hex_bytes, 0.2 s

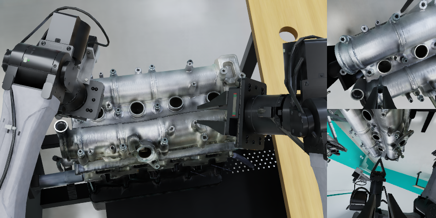R 77 623 291, -74 61 28, -6 35 -93, 19. L -140 733 358, 9 97 23, 98 -4 -22, 9. Camera 987, 1 90 44, 100 -1 0

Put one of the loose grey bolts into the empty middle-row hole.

8008008007FE7F8800C808027FA80880E7FC7F4FFF
